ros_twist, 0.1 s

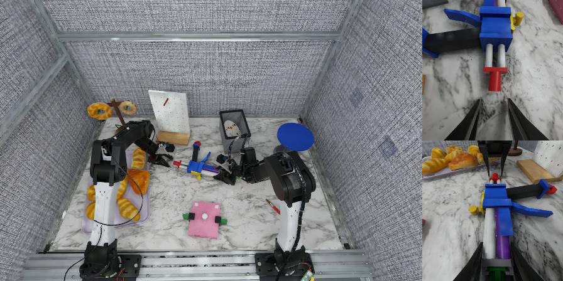R 369 -77 21, 25 83 -50, 96 -28 0, 41. L 435 151 18, -17 -63 -76, -97 26 0, 42. Camera -128 -44 878, 63 -1 -78, -1 -100 0

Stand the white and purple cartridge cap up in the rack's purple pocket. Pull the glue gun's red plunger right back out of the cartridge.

right_twist: {linear: {x: 0.000, y: 0.000, z: 0.000}, angular: {x: 0.00, y: 0.00, z: 0.00}}
right_gripper: {position: 0.000}
left_twist: {linear: {x: 0.011, y: 0.007, z: 0.022}, angular: {x: 0.02, y: 0.02, z: 0.06}}
left_gripper: {position: 0.042}
